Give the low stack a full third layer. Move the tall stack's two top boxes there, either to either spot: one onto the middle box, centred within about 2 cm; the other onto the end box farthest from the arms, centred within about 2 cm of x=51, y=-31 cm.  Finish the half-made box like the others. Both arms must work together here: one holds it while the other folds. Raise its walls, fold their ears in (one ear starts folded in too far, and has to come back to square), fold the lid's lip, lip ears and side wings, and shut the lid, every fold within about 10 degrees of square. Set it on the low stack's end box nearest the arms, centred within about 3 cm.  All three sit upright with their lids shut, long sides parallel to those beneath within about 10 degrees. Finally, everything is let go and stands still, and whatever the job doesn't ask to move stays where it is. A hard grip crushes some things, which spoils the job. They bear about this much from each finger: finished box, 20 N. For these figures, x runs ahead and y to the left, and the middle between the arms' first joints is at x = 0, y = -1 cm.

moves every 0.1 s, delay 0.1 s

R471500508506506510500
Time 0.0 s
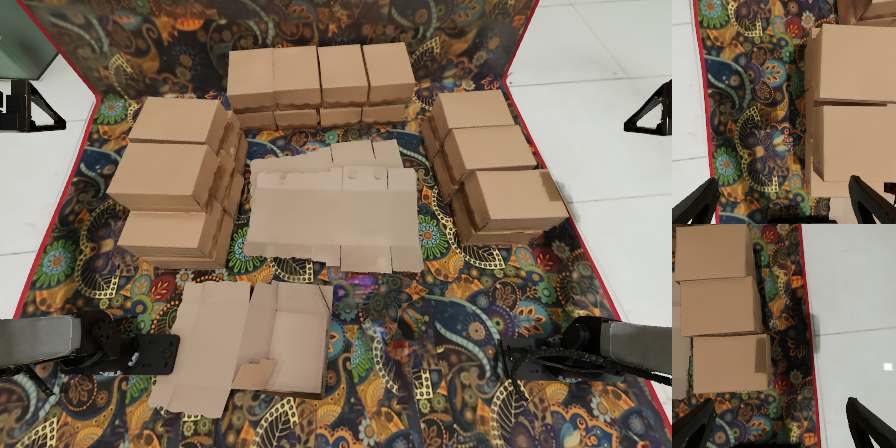C563 R614580325501587549600498501093 L392583332502590544600499497093

R441501516513511520500
R417501516516511527500
R412496516518513529500
R414493517519514530500
R413494518518514531500
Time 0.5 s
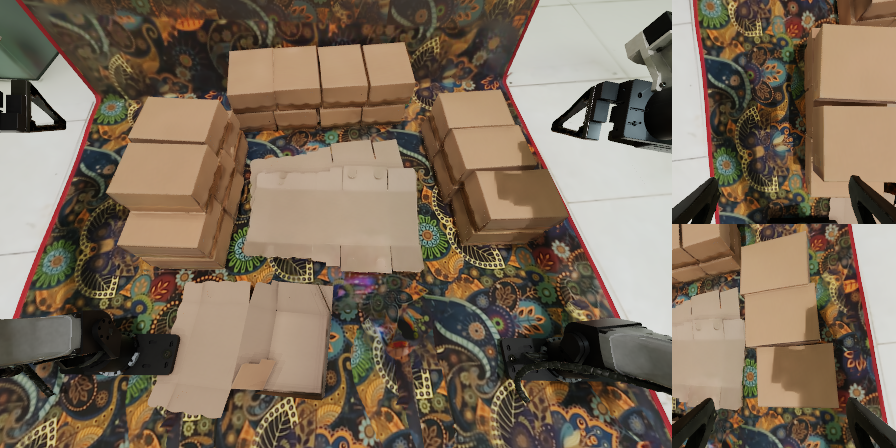C563 R582585327481578559597524500093 L392583332502590544600499497093

R413494517516513533500
R413490517516512534500
R413490514514511536500 L501500500
R412490510513510537500 L503500501500501499500
R411494506509509538500 L506507501498502494479
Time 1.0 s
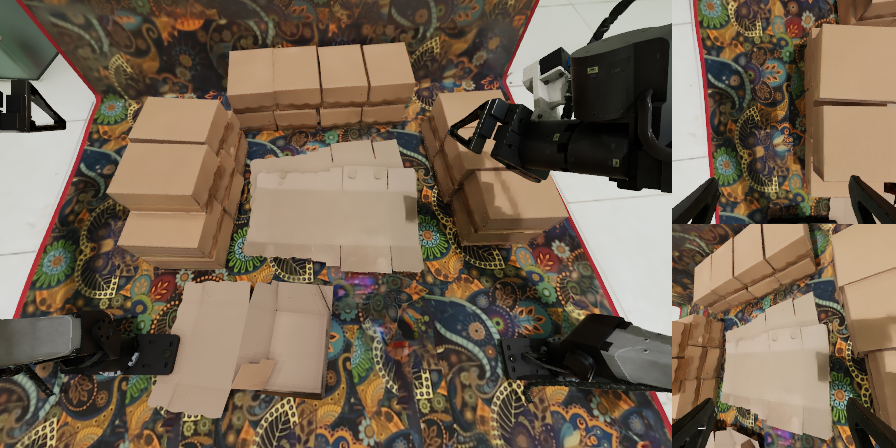C563 R549591327461563567585552501093 L392583332502590544600499497093

R411495502507507540500 L510515502496503489479
R413494499506506542500 L512522502494503486469
R414492496505506543500 L511526502493503485479
R414491493504505544500 L511524503494503485469
R414489491503504545500 L511522504495503485479
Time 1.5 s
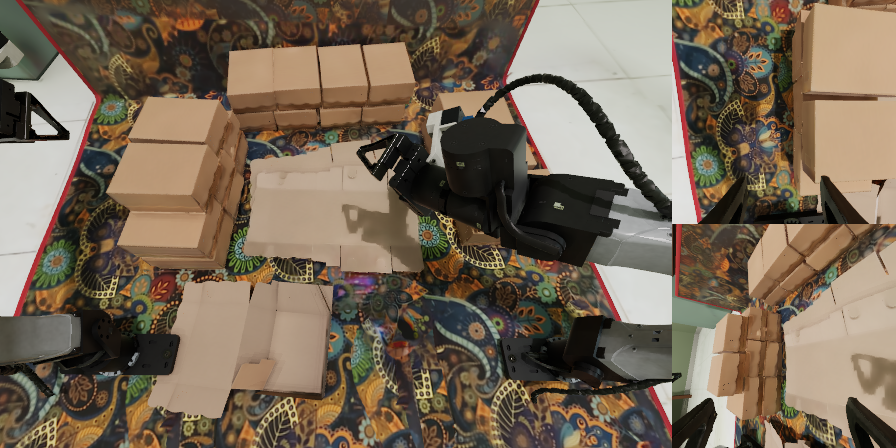C563 R512601322441543569559581501093 L395589331513592537599487497048

R416489490502504545500 L510522508496503485469
R418489489502503546500 L509524510497503485479
R417493489501502542500 L509532512499502488477
R414493490501501540500 L509539514500502490487
R418492510502501530500 L513546507499502493500
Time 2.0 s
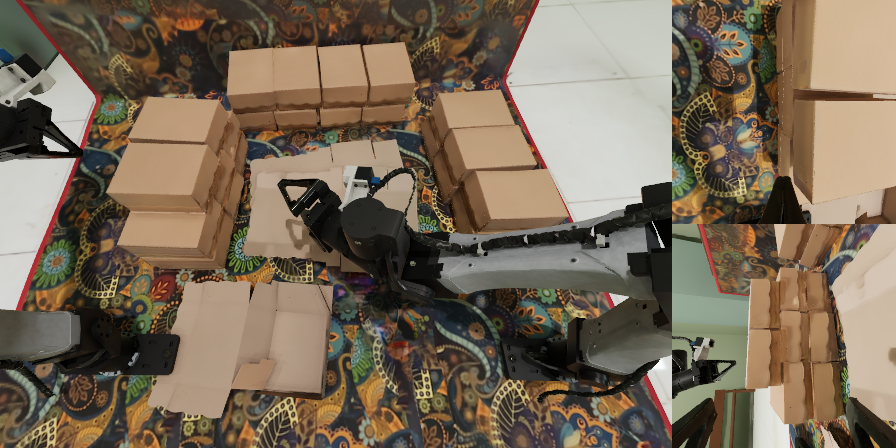C563 R477614316429519568524597499093 L397601333527592528596472498001

R424496529502501520500 L515548502498502495500
R454490529502502512500 L512531502500501496500
R480488519501502507500 L508510504503500497500
R498492507500501503500 L503495508505499498500
R498493502 L504493505504500498500
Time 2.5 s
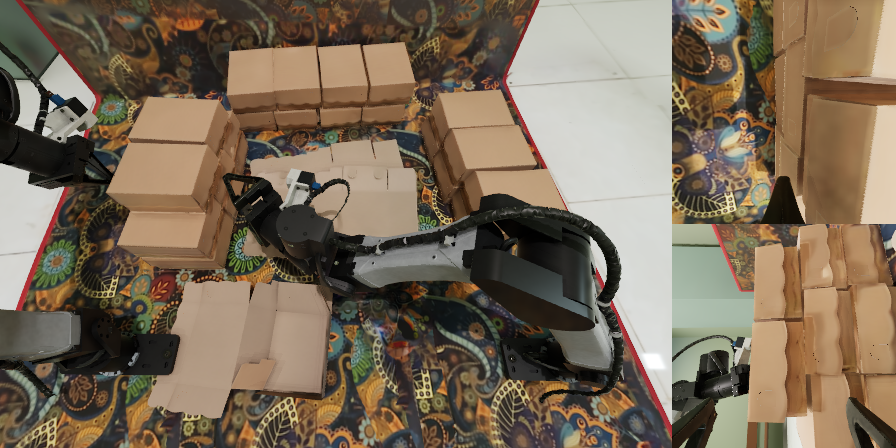C563 R455616322427504568505600500093 L400617332531592523595468499000

R498493501 L504494502503500498500
R497493501 L504494501502500498500
R497493501 L504495501
R498495501 L504496500
L502497500
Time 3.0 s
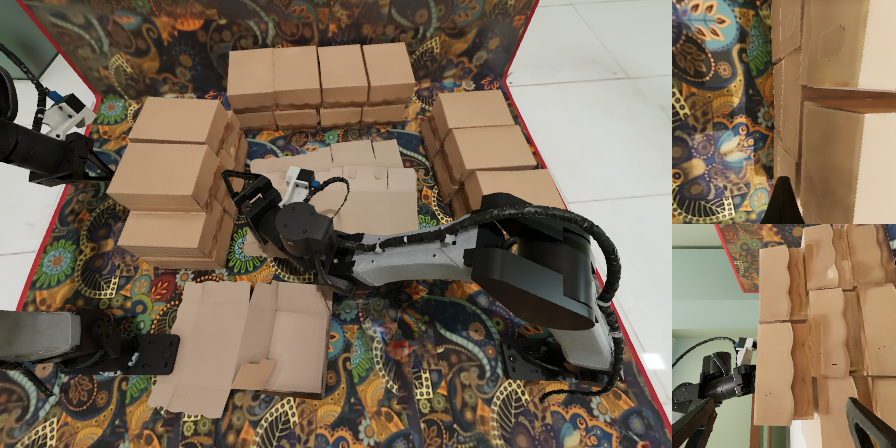C563 R454614323427503569503600500093 L401616333532591525594467499000

L501498500
hold
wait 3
R494504503 L508499501500498500507
R488507507500500498500 L516499502500497500500
R484509509 L522499501500497500500
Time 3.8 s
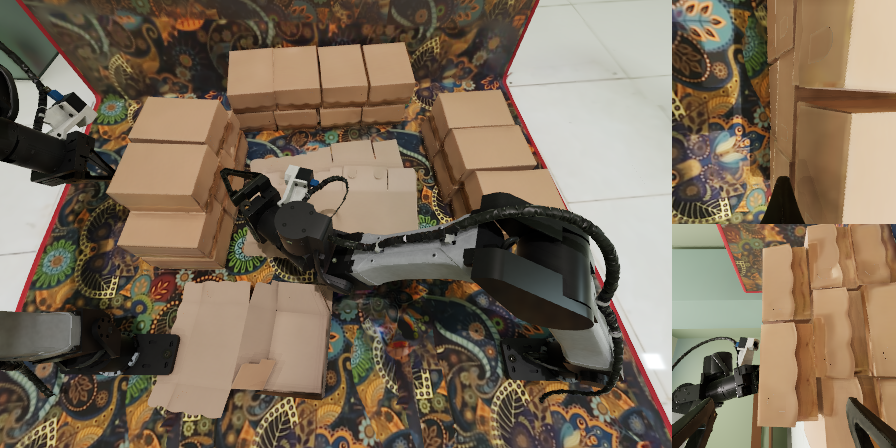C563 R453613323427502569502600500093 L403615333533591525594466498000

R484513509500499497500 L522501501500496501500
R490514507499500496500 L512505500499496501500
R491513508500500497500 L509507499498496502500
R491510507 L507508499498497502500
R491508507 L508507499499497503500
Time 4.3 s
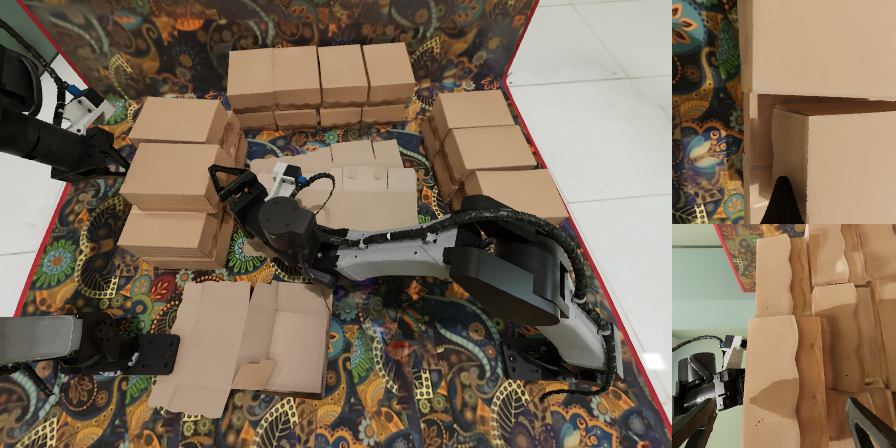C563 R447614326427501569502600500093 L412613333534590527594465499000

R493508506 L508507498499498503500
R496507504 L505507499499499503500
R498506502 L503507499
R499506501 L503508499499500503500
R499507501 L501508499
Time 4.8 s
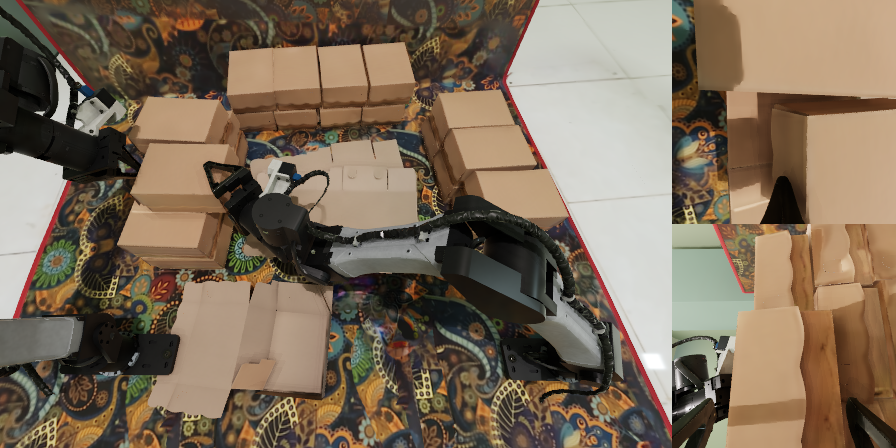C563 R446615327428501569502600500093 L416613333534590526594465498000

R499506501 L498508499
R499506501 L496507499
R499505501500499499495 L496507499
R499505501500499499495 L496507499
R499504501500499499495 L496507499
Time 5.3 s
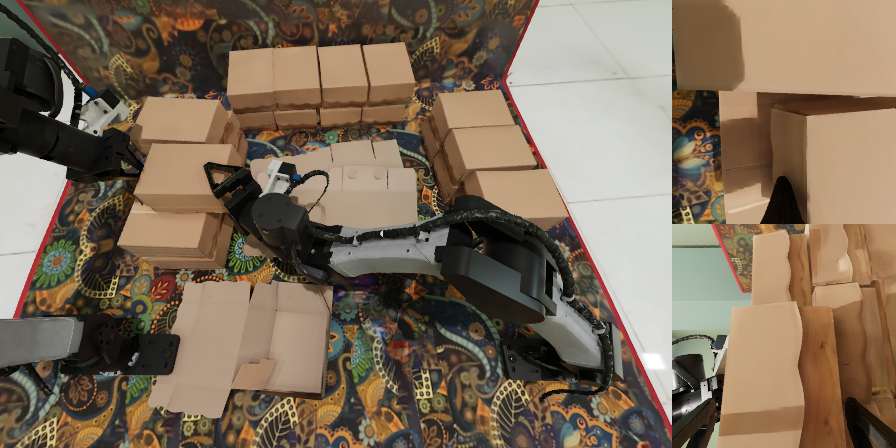C563 R446616327427502569503600500089 L417614332534590526594465497000

R500501500501500499495 L496505500
R500498500501500500495 L497503500
R500497499501500500495 L498501501
R500497500500500500495
R500496499500500500495
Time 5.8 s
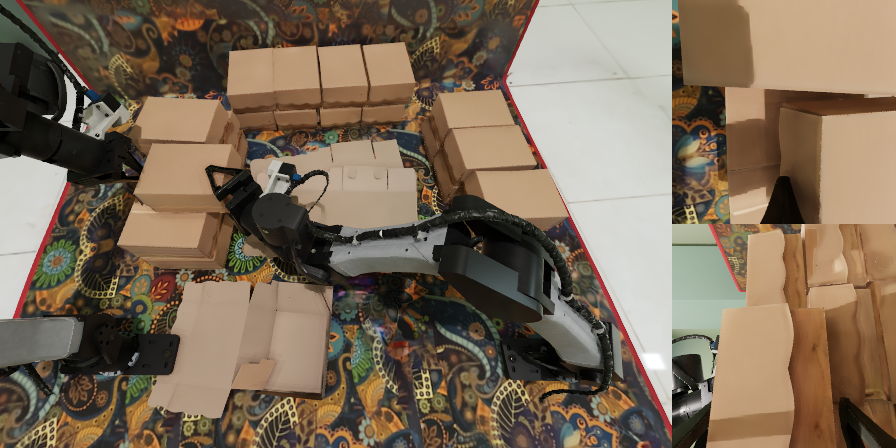C563 R446616328427503568504600500082 L416615332532591526595468498000

R500496499500500501495
R500495499500500501495
R500495500501500501495
R500495500500500501495
R500495499500500501495
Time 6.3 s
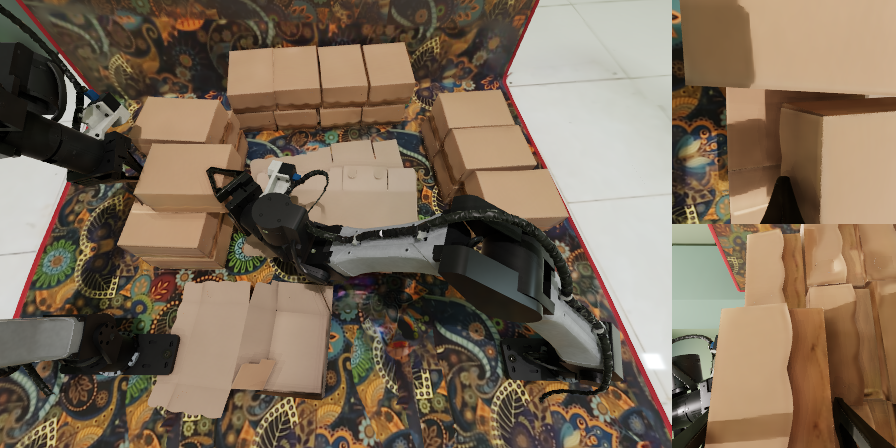C563 R445617328427503568504600500074 L416615332532591526595468498000

R500495499500500501495
R500495499500500501495
R500496500500500501495
R500496500500500501495
R500497499500500500495
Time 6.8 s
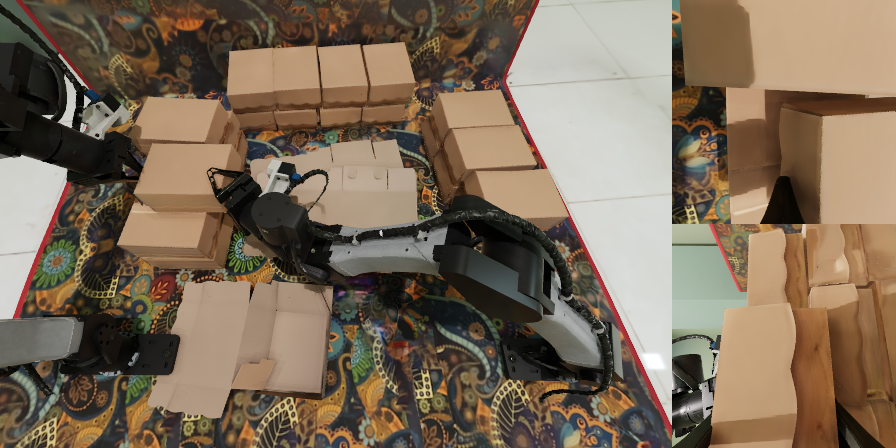C563 R445616328427503568504600500066 L416615332532591526595468498000

R501497499500500500495
R501498500500500500495
R501498500500500500495
R501498500500500500507
R501498500
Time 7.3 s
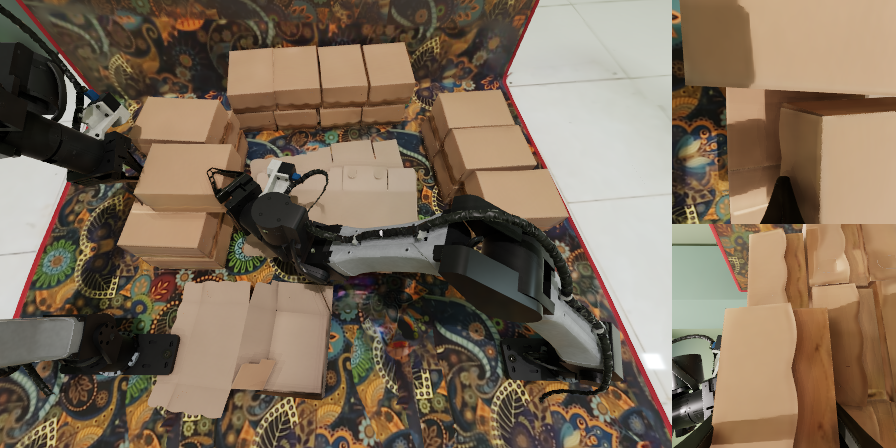C563 R445616328427503568504600500065 L416615332532591526595468498000

R501498500
R501498500
R501498500
hold
hold
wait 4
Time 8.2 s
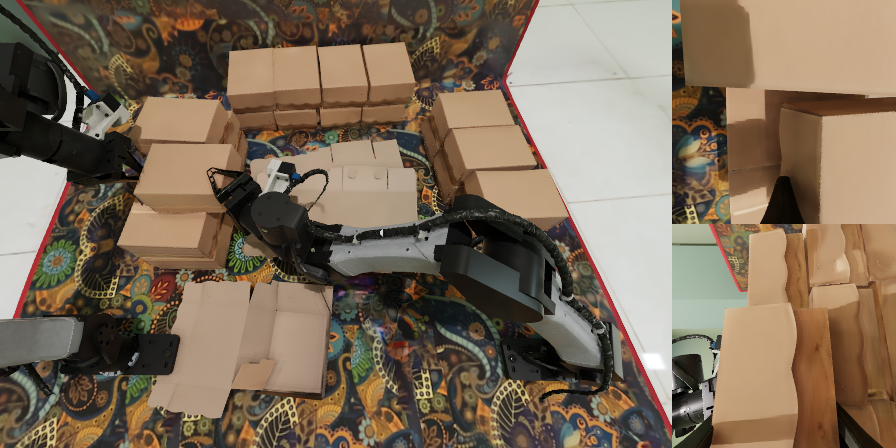C563 R445616328427503568504600500065 L416615332532591526595468498000

hold
R512477501500499501500 L488500500500503499500
R524455502500497501500 L475499500500506499500
R546450513501497503500 L464499505500505500500
R560452525503497506500 L461498510500504500500
R569473533502497504500 L471500521500503500500
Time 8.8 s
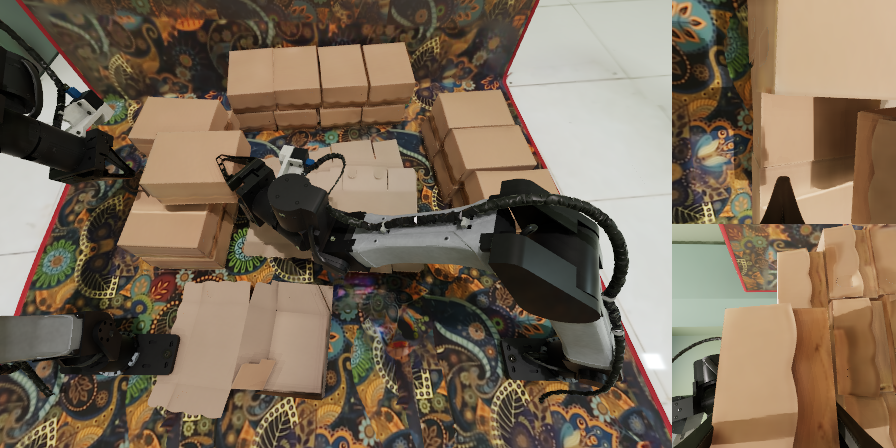C563 R456605329426504567505600500065 L407615334532591526595467499000

R568491535501497502500 L480501530500502499500
R565498531501496501500 L490502537
R563494527501494502500 L495503539500501499500
R563487526502494503500 L498502540
R563483527503494504500 L500502541500500499500
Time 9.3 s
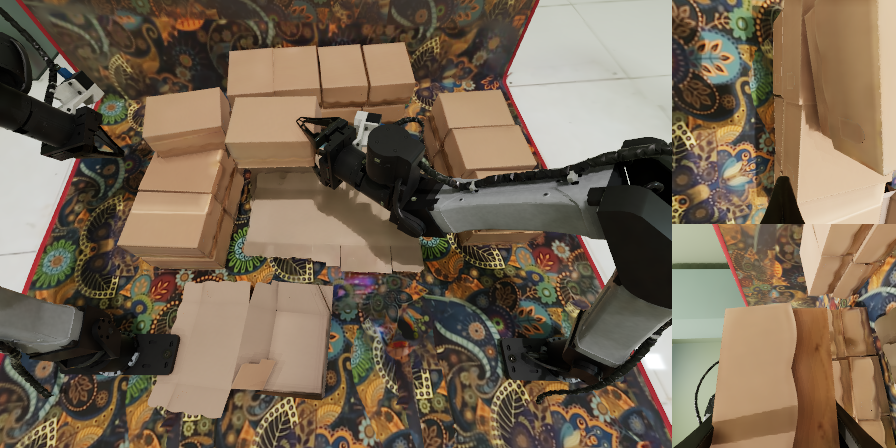C563 R491603347427507568506600497065 L400615349532591525594467499000

R563484526503493504500 L503501543
R563487525503493503500 L505502544500501499500
R563490523503492503500 L505502528
R563491522503492502500 L503503512
R564492519503491502500 L502503499
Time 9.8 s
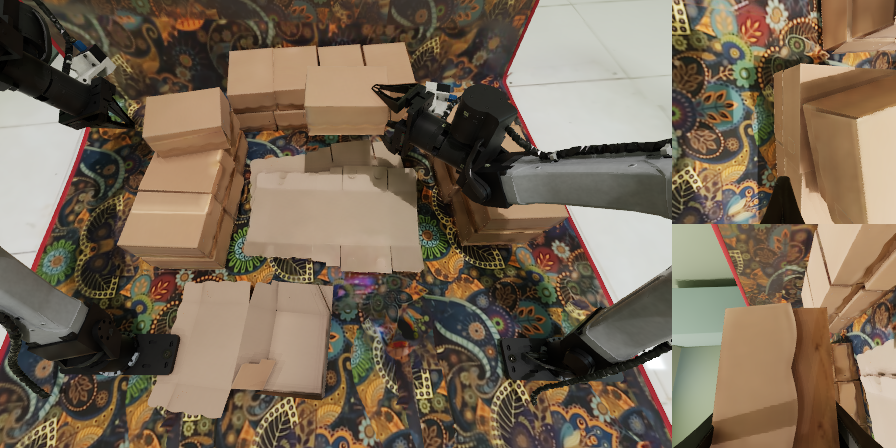C563 R523599361427505568504600496065 L400615364532591527594467497000

R565493517503491502500 L502503498
R566496514503490502500 L502502499
R566498512503490501500 L502502499
R567501510503489501500 L502502499
R567504511502489501500 L501502500
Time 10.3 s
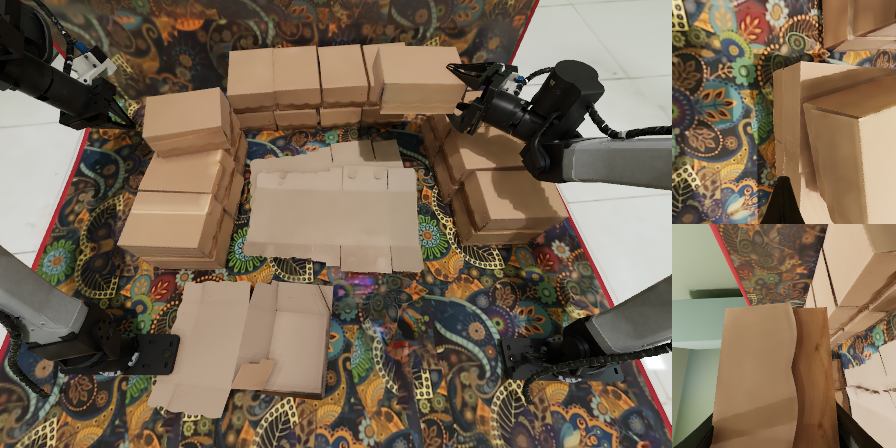C563 R553597370426503567502600497065 L400615363533591526594467498000

R567505514502490501500 L501502500
R567507518501490501500
R569506520503492500500
R572505521505493500500
R555528520504496499500
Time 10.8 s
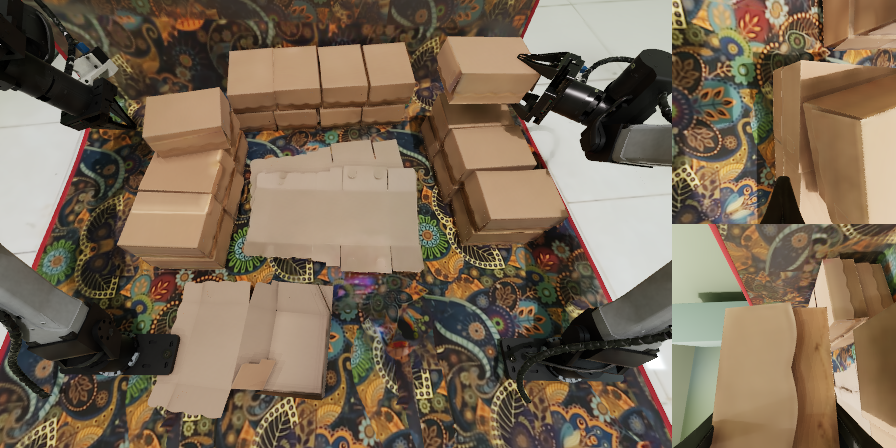C563 R590598378424500564500600500065 L401616363533591526594467498000

R537552519503497499500
R514554512499497500500
R500543508499497501500
R498521505
R498512504503499500500
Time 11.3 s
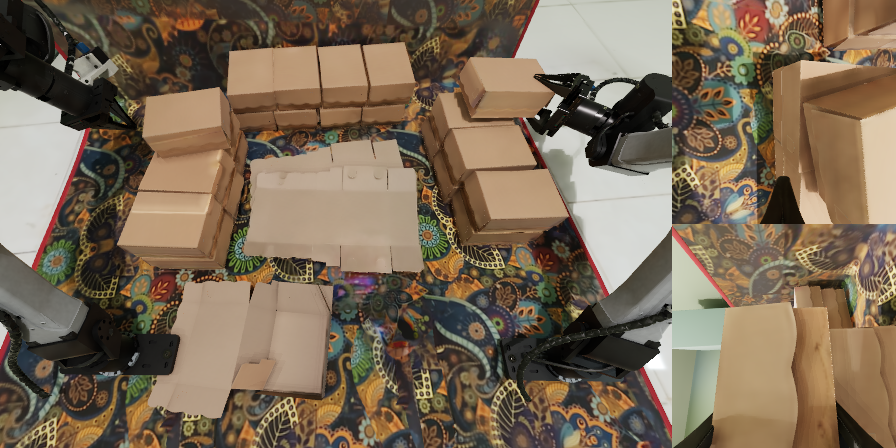C563 R600612382423501564499600498065 L401616363533591526594467498000

R498513504
R498515504
R498515504
R498515504
R498515504
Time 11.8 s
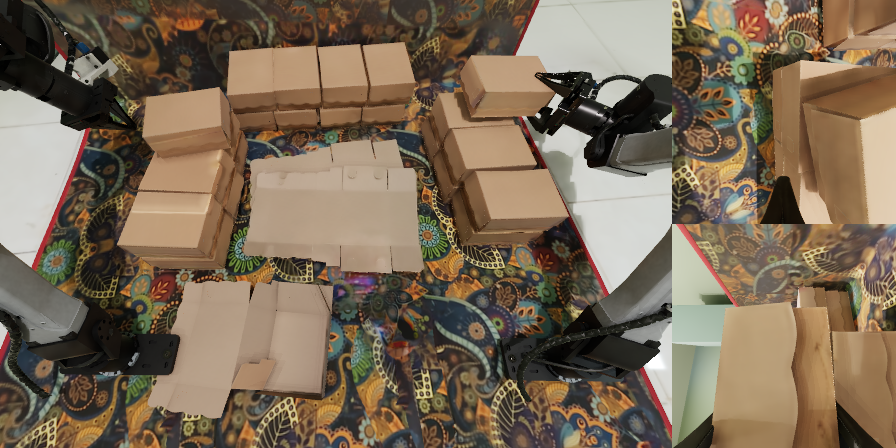C563 R600612382423499564500600502065 L401616363533591526594466498000

R498513503
R498505502
R498498502
R499498502
hold
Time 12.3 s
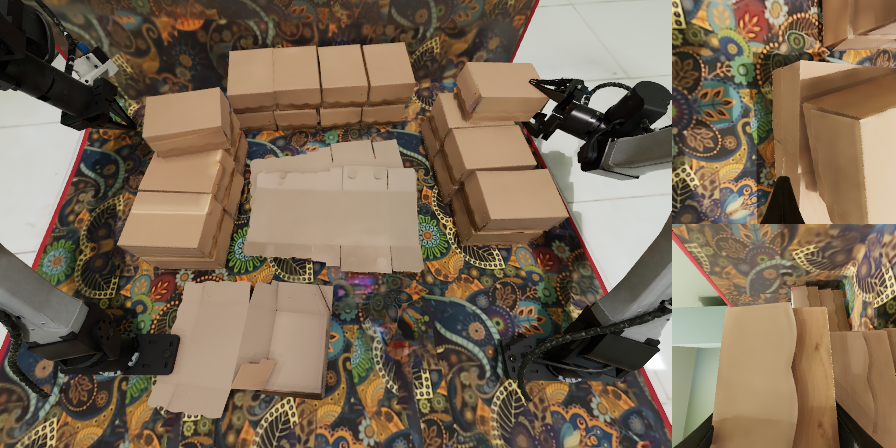C563 R600615382423500564499600499065 L401616363533591526594466498000

hold
hold
hold
R501501500499500500514
R501501500499500499512
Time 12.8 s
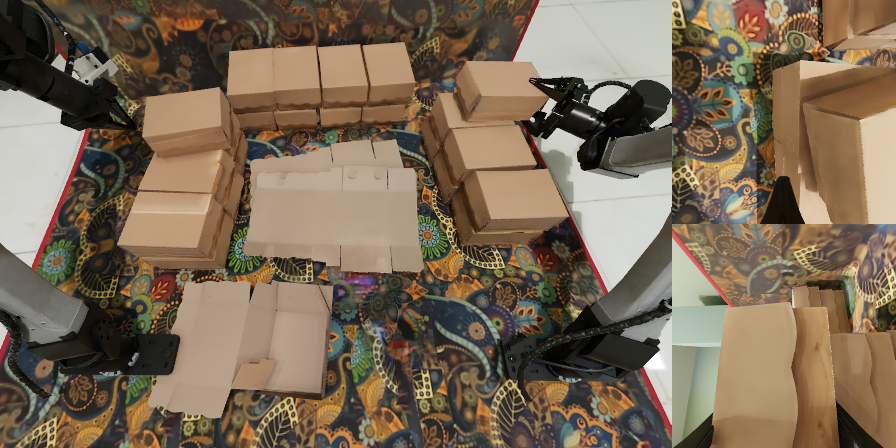C563 R600615383423500564499600500067 L401616363533591526594466498000

R501501500499500500507
hold
hold
hold
R500500499500500500516
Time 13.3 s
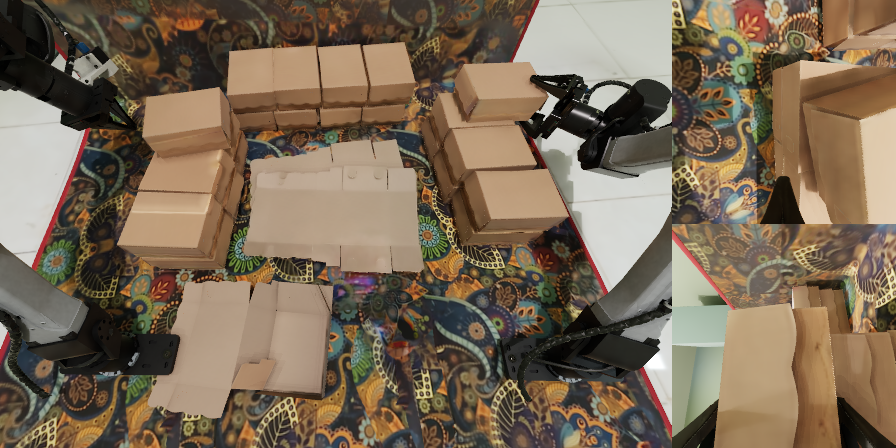C563 R600615383423500563499600499077 L401616363533591526594466498000

R500500499500500500516
R503501498500499500509
R507502498499499500500
R521501499
R534501502499500499500
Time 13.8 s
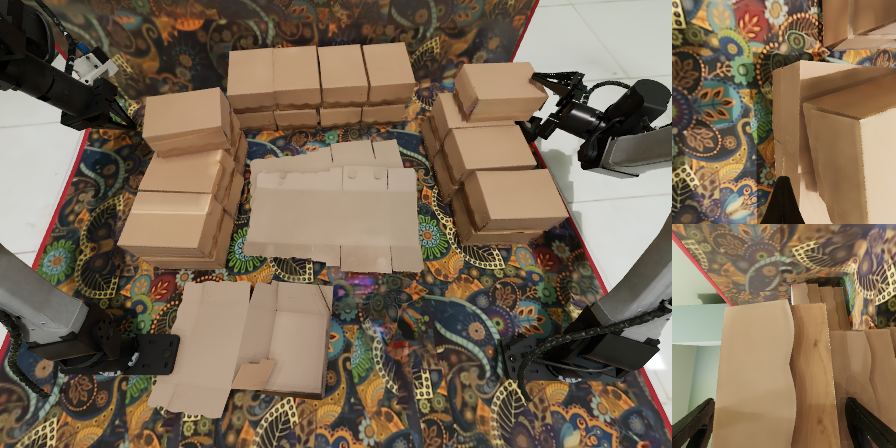C563 R600615382422500562499600499092 L401616363533591526594466498000

R535501502
R525502501
R511502500
R502485502
R500467502498499500500
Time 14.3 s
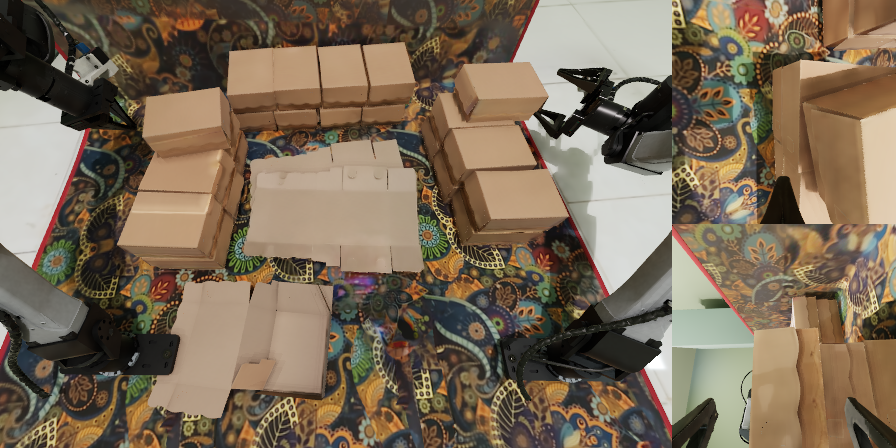C563 R612613383423501564500600499092 L401616363533591525594466498000

R497463502
R493460500501501499500
R485469499503501499500
R478480500503501499500
R475489500
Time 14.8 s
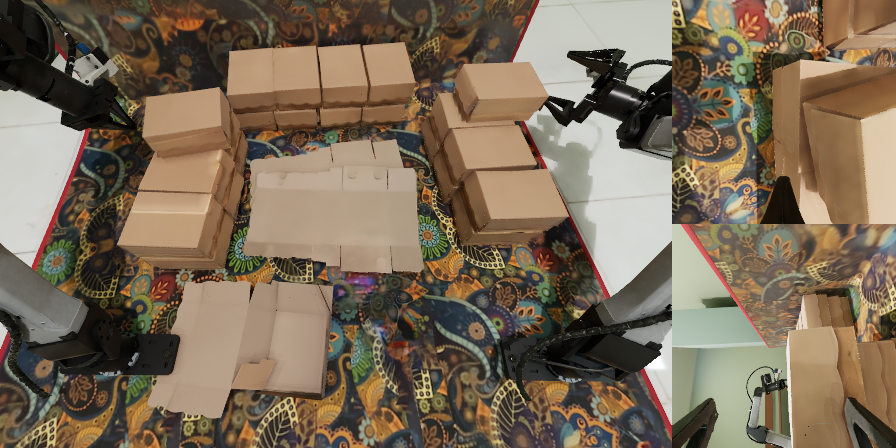C563 R609604384422501563500600498092 L401616363533591525594466498000

R476492498
R482491497
R489488498502502499500
R490487498503502499500
R490488498503502499500
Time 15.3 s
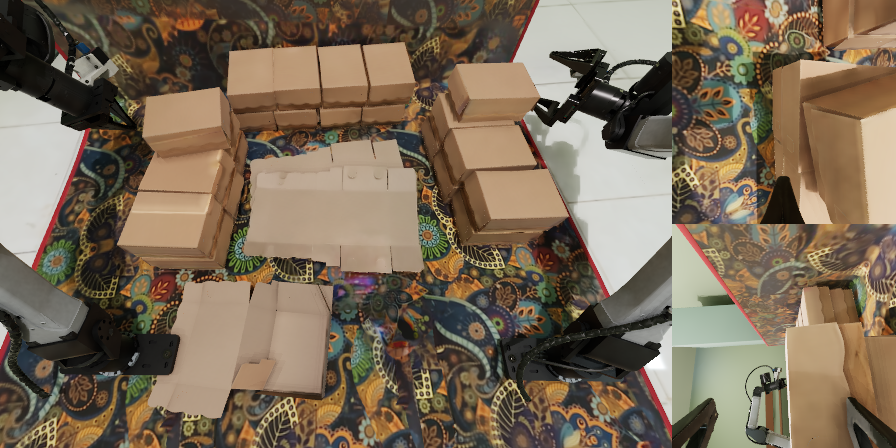C563 R603605384422502562500600496092 L401616363533591525594466498000

R488489497
R487489497
R487489497
R489489497
R492489497503501499500
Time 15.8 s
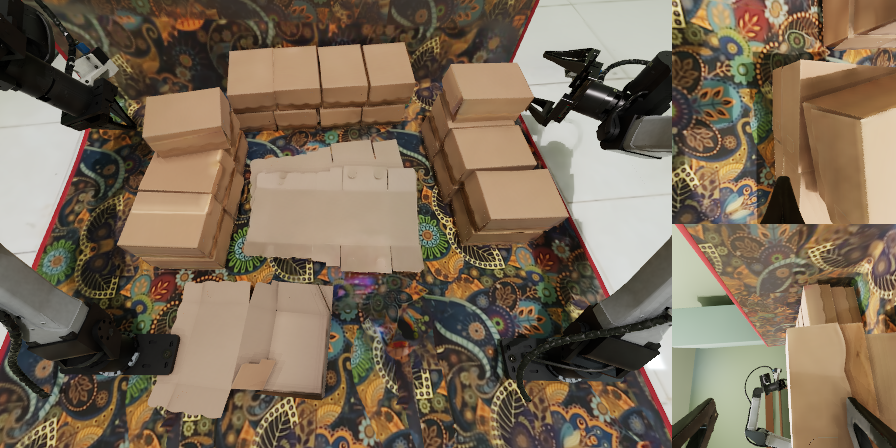C563 R600605384422503562500600496092 L401616363533591525594466498000

R495489497503501499500
R496489497503501499500
R496489497503501500500
R496489497503501499500
R496489498
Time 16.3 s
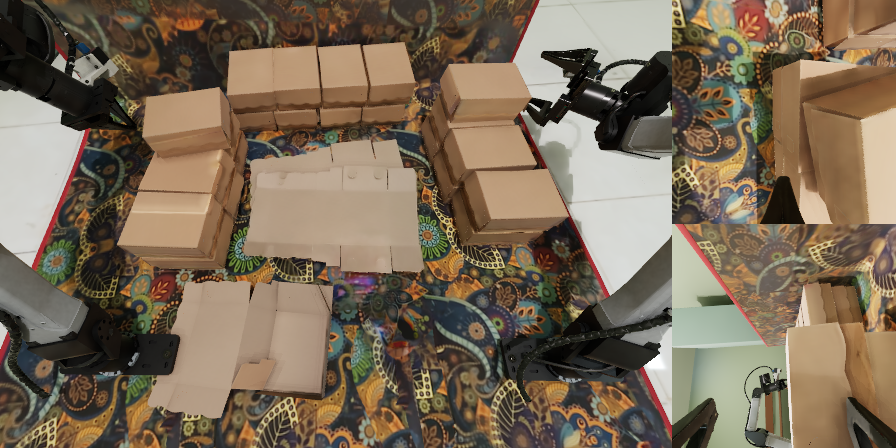C563 R598604383422502562500600496092 L401616363533591525594466498000

R498492499
R500497500
R501502500
R501503500
R501503500
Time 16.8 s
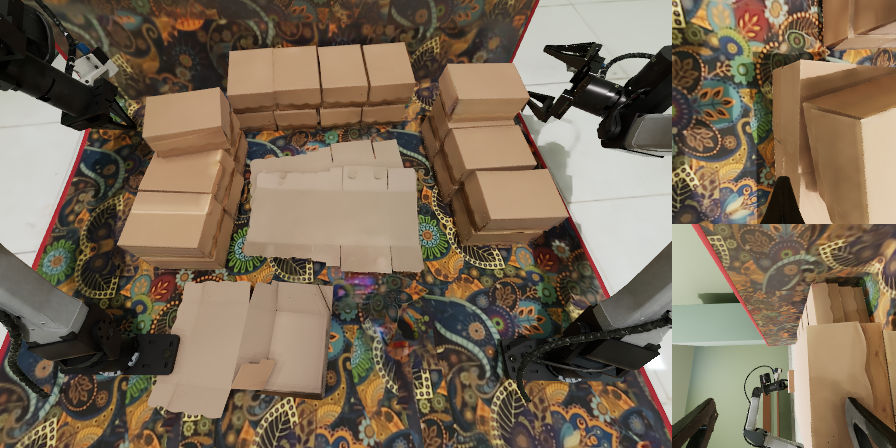C563 R598602383422502563501600499092 L401616363533591525594466498000

R501502501
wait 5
R514488488499510501500
R528475476498519501500
R512464457499522501500
R495454448502522499500
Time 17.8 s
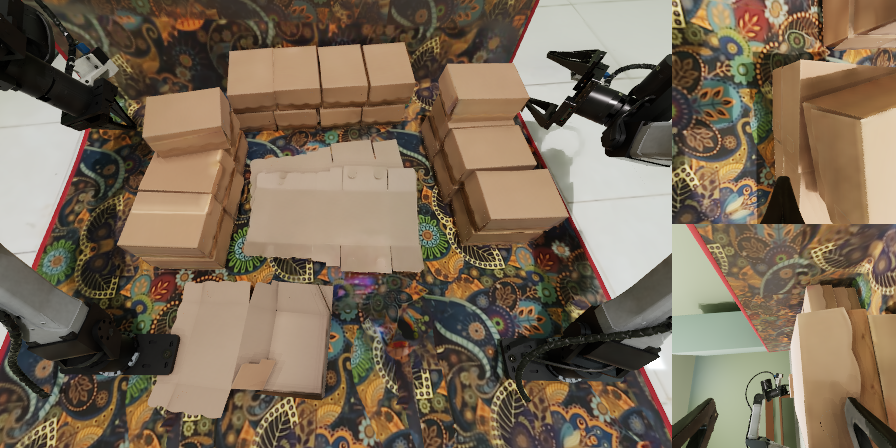C563 R600600378428503570500600495092 L401616363533591525594466498000

R462468456502515499500
R438486469500508501500
R426504483497504502500
R427513488495504502500
R428509490497504502500
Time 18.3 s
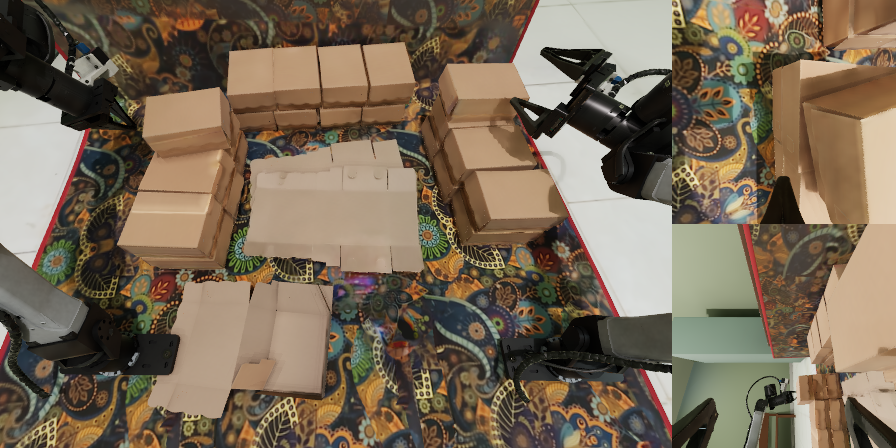C563 R578589360435501576502600501092 L401616363533591525594466498000

R428503490499503502500
R427504492500502502500
R426505495501500502500
R425511501501499502500
R423514506500497502500
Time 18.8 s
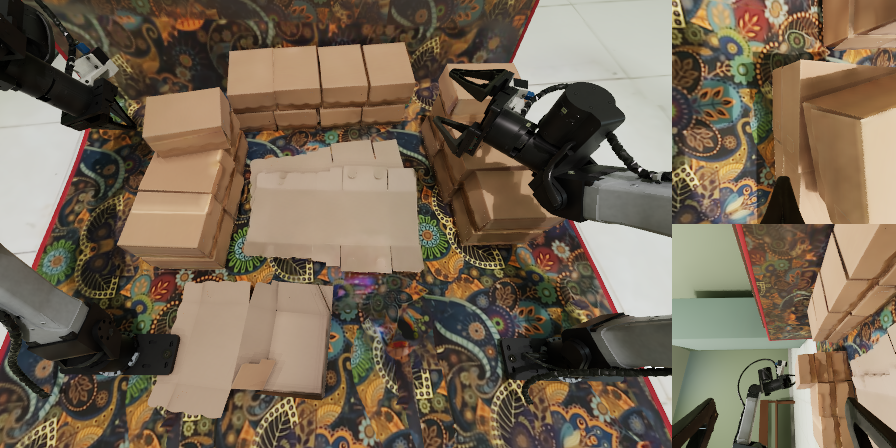C563 R538595353428504570503600498092 L401616363533591525594466498000

R422510508501496503500
R421507508502495503500
R420509508502494503500 L500500501
R418513507501493502500
R418517506500493502500 L504500499500499501500
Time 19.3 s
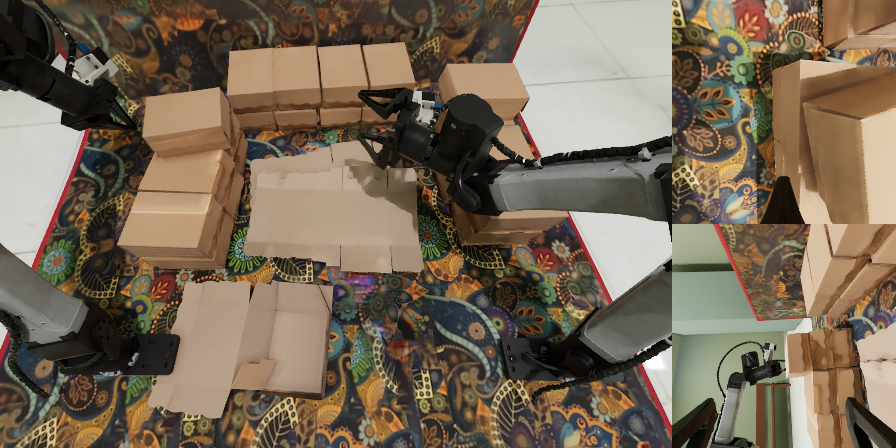C563 R507602354421505561504600498092 L401616363533591525594466498000

R418519505499493501500 L508500497
R418523507498493500500 L512500494
R418529509496494498500 L512496491501500501500
R421528519497496499500 L506491494503499502500
R424527528499498500500 L501487497504499502500
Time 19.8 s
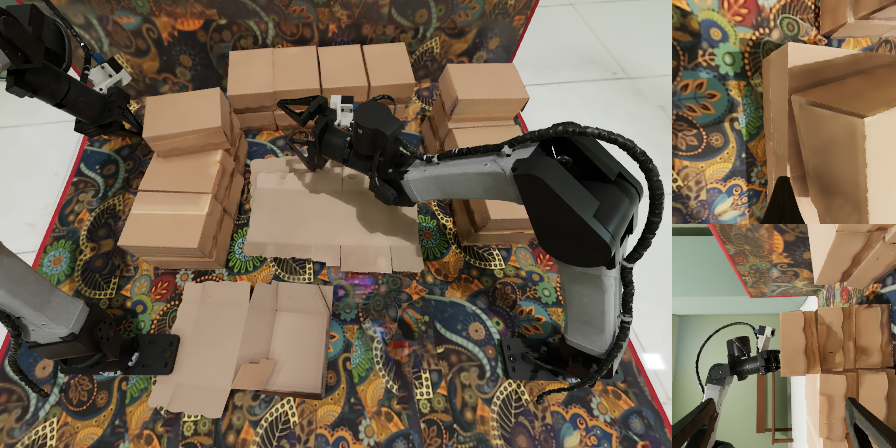C563 R472609356414501552502600501092 L405619361534591522594465498000

R452522523 L497487500504499502500
R479520513497501498500 L497490500503499502500
R497516504496501497500 L497491500503499502500
R499508503497500499500 L497491500503499502500
R499507503 L497491500503499502500
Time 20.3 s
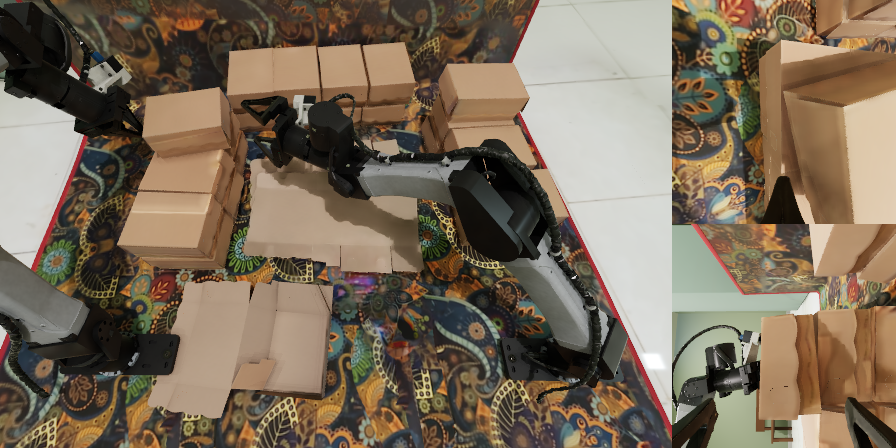C563 R457613362414501550501600501092 L406618361534591523594465498000

R499507503 L497493500
R499506502 L498497500
R499506502
R499507501
R499505501
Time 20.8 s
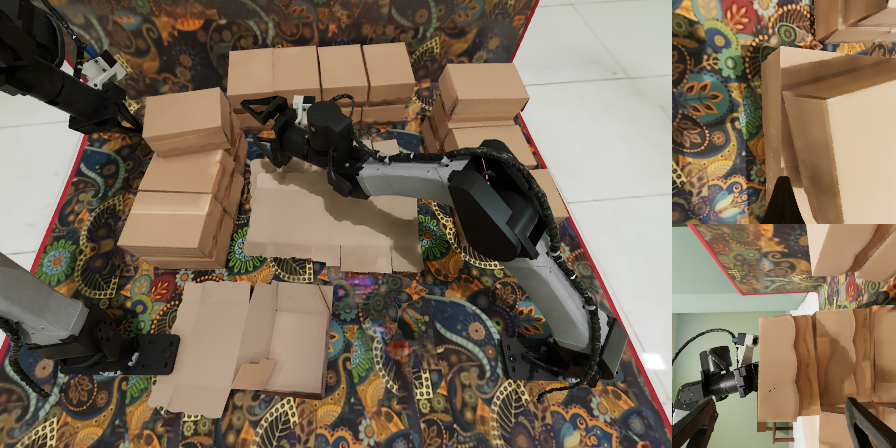C563 R456614363414501550501600500092 L405616361533591525594467498000

R500502500
hold
R500497500
R500497500
R500497500
R500497500
R500497500
R500498500
R500498500
R500498500
R500498500
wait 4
R494502503500501498500 L507500503
R488505506499501497500 L514500505500498500500
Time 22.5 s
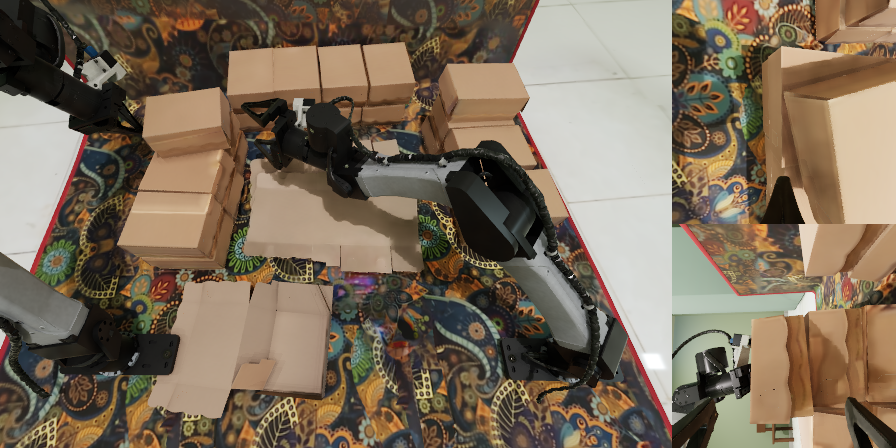C563 R456615363414502550502600499092 L405616361532591526594467498000

R484508509499501496500 L520500506
R483518508497501495500 L522500507
R488525504496501494500 L514501505
R488525502497500494500 L511501505
R487520501498500495500 L510501504
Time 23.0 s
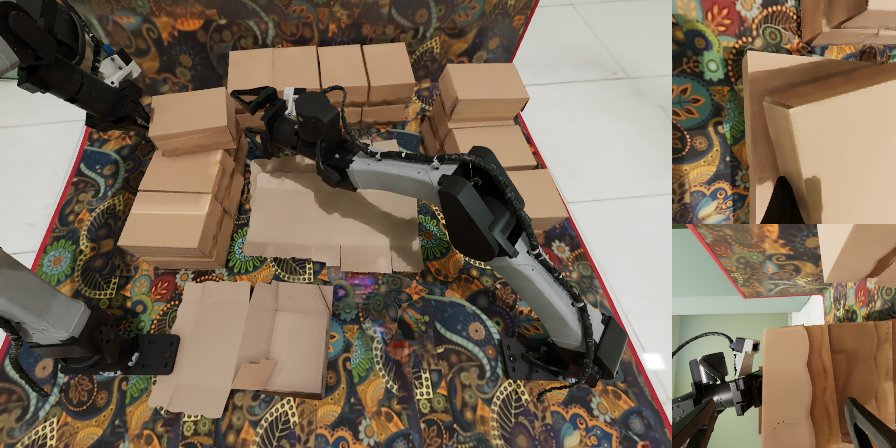C563 R451613367414501551501600500092 L412615362533591526594467499000

R486513501499500496500 L512501504
R489512500499500496500 L511502504
R493512498499500497500 L509501504500500500500
R495513497499500497500 L508502504
R496511496 L509502503500502500500
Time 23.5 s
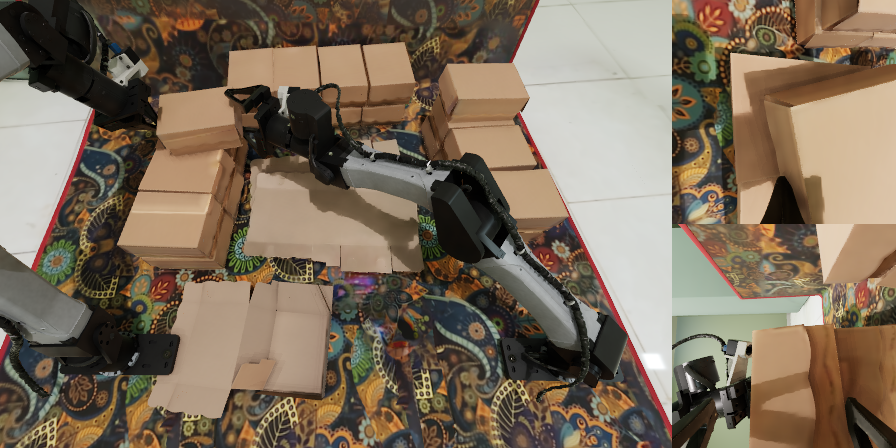C563 R448613369414501551501600500092 L416615363532591526594467500000

R496510496 L507502503
R496511496 L504502503
R496510496500500498495 L502502503
R496510496500500498495 L502502503
R496510496500500498495 L502502503
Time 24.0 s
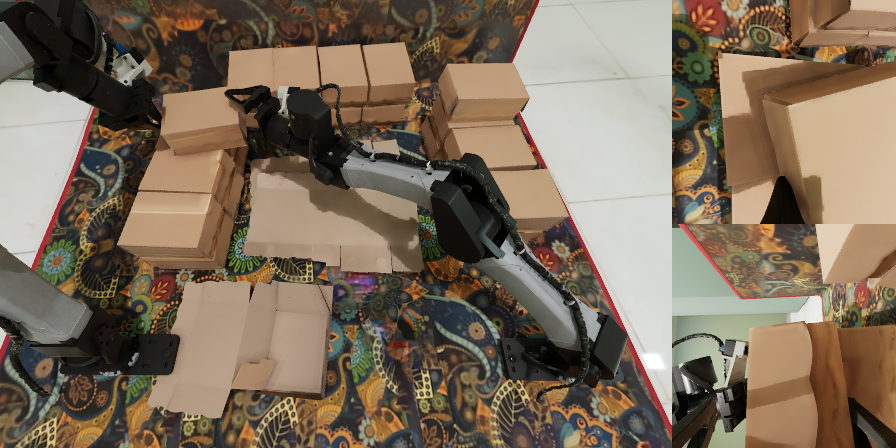C563 R448613369414501551501600500089 L418615363532591526594467498000

R497508497500500498495 L502502503
R498506498500500498495 L502502503
R500503500500500499495 L501502503
R501500502500500499495 L500501503
R501499502500500500495 L500499503
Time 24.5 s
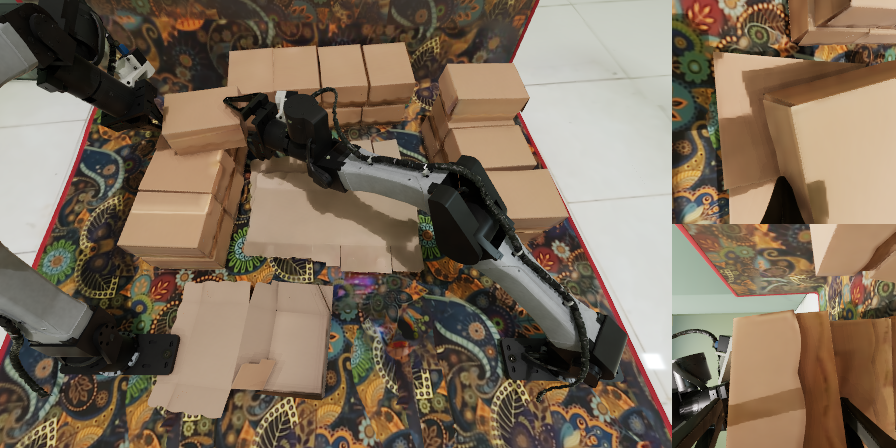C563 R447615367414502550503600500081 L418616363533591525594467498000

R501499502500500500495 L500497502
R501499502500500500495 L499497501
R501500501500500500495
R501499501500500500495
R501498501500500500495
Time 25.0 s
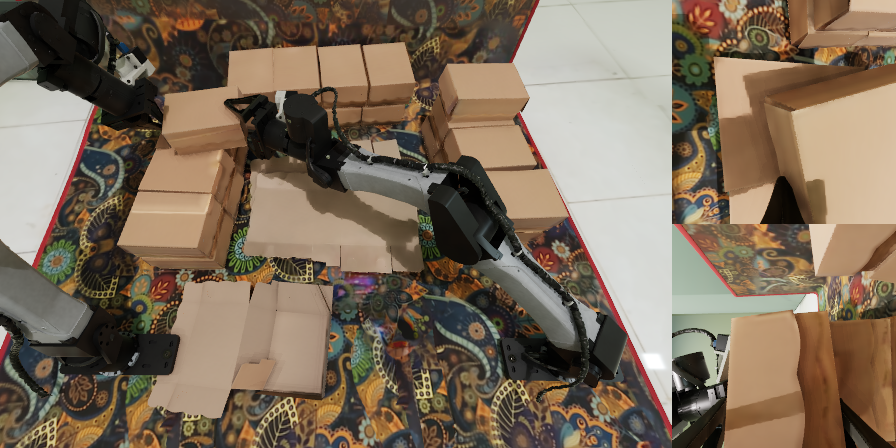C563 R447615367414503550503600500073 L418616363532591526594467498000

R501498501500500500495
R501497501500500501495
R501497501500500501495
R501497501500500501495
R501497501500500501495
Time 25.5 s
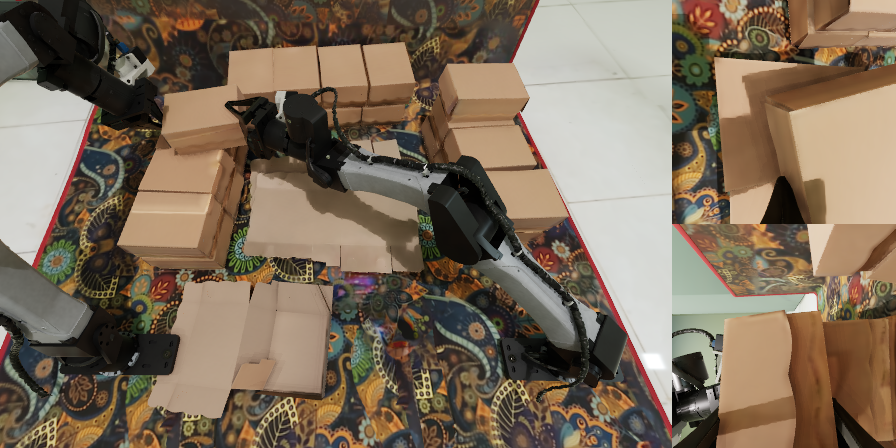C563 R447615367414503550503600499065 L418616363532591526594467498000

R501497500500500501495
R500497500500500501495
R500497499500500501507
R500497500
R500497500
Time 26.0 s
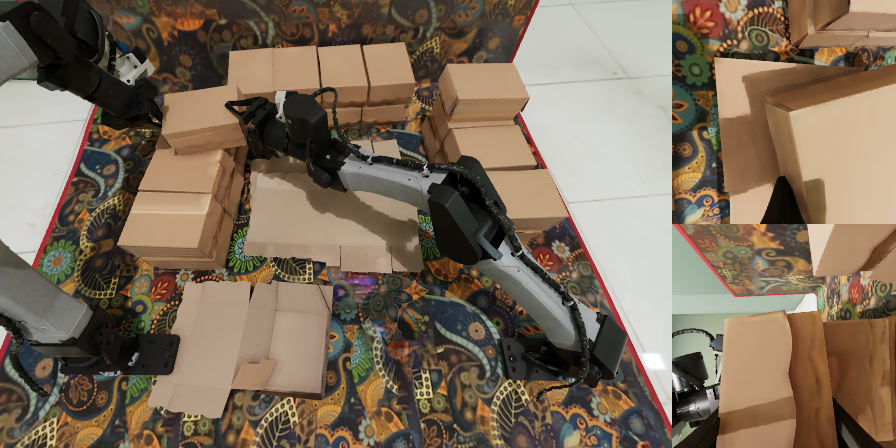C563 R447615367414503550503600499065 L418616363532591526594467498000

R500497500
R500498500
R500498500
R501498500
R500498500
R500498500
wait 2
R514473497502500501500 L490488488502506502500
R527447494503500503500 L479475478504511505500
R550439487504501504500 L482464468512519509500
R568435484506502506500 L489455463521524511500
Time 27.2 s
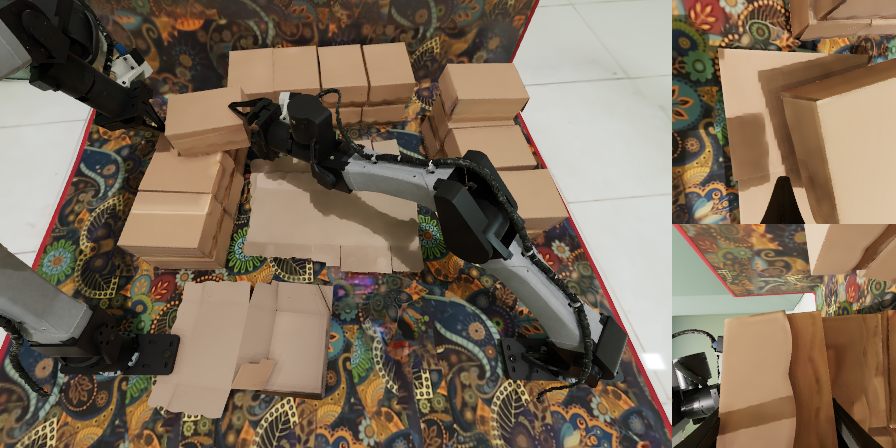C563 R451613365414505551504600498065 L415614360532592524595469492000

R579446482506502506500 L500458456524528513500
R580460482506502505500 L504468454522529514500
R577473478504501503500 L504475458520526513500
R574480475503501502500 L505478461519523512500
R574480474503500502500 L504487475513516508500
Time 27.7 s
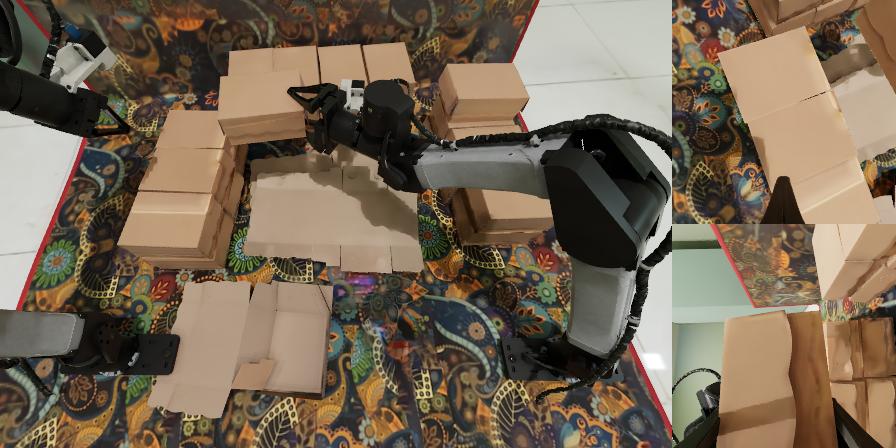C563 R486602358417504556504600498065 L414597341530586541589491455000

R574478475504499502500 L503494489508510505500
R575480478504498502500 L502503499502505502500
R575484479504497502500 L502508501499503501500
R574490480503496501500 L502508501
R572494480502494500500 L502507501
